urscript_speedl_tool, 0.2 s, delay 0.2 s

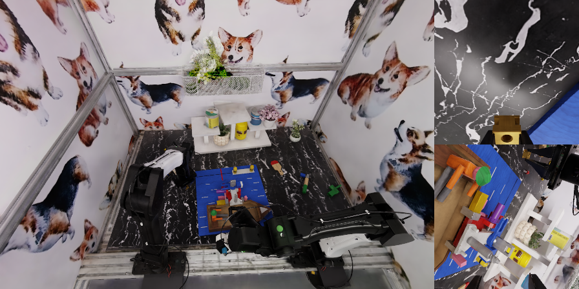R 52 667 262, -40 58 71, -51 -79 35, 33. L -162 809 452, 0 100 -3, 78 2 63, 20. Camera 863, -1 75 66, 100 2 0

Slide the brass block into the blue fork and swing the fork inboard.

speedl(in_tool([0.000, 0.000, 0.000, 0.00, 0.00, 0.00]), a=5) # right
rq_move(158) # right
speedl(in_tool([-0.033, 0.038, -0.021, -0.03, 0.00, 0.71]), a=5) # left
rq_move(255) # left
